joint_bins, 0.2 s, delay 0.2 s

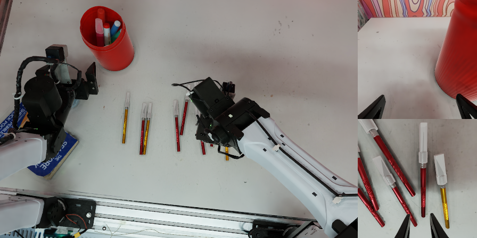R joints 43 102 69 -53 0 48, 243 -78 46, 5 5 -100, -9 -99 -5, 26. L joints -2 91 20 43 -4 -1, 378 304 57, 89 4 -45, 4 -100 -1, 93. Camera 140 4 746, 18 2 -98, 11 -99 0

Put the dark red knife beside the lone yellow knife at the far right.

128 131 127 129 128 129 69 128 128 128 128 128 128 255
